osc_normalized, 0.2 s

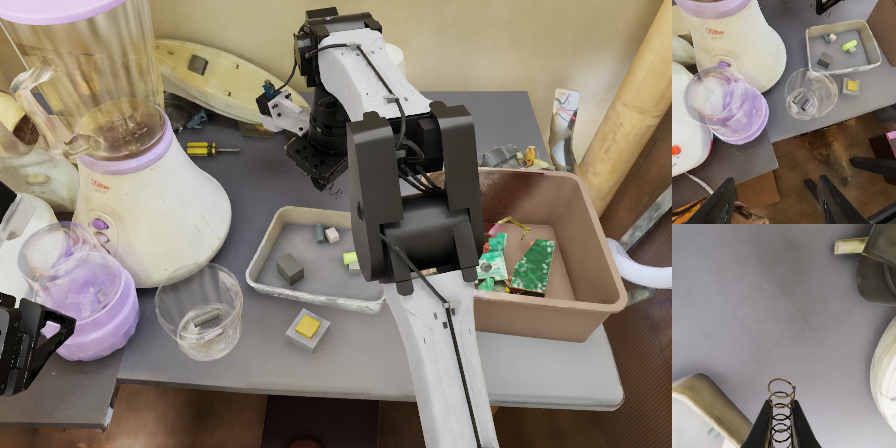R 512 -18 43, 12 11 -99, 75 -66 1, 14. L 205 228 215, 59 -25 -77, -36 -93 2, 59. Camera -57 -20 665, 62 -2 -78, -3 -100 0

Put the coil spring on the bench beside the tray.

[0.002, 0.002, -0.019, 0.000, 0.000, 0.000, 0.78, 0.000, 0.000, 0.000, 0.000, 0.000, 0.000, -0.25]
